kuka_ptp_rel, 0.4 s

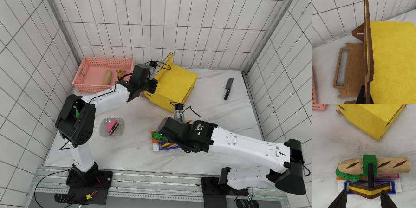R joints 69 73 62 -55 34 54, 187 -71 189, 63 12 -77, 16 -99 -2, 45. L joints -31 104 76 -6 -3 -2, 460 40 175, 73 -38 -57, -46 -89 0, 2. Camera -145 0 856, 56 3 -83, 5 -100 1

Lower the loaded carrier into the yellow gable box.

R: PTP_REL {A1 -3.91, A2 -0.62, A3 -5.58, A4 8.68, A5 -2.43, A6 -6.64}
R: GRIP(45.4)
L: GRIP(0.0)
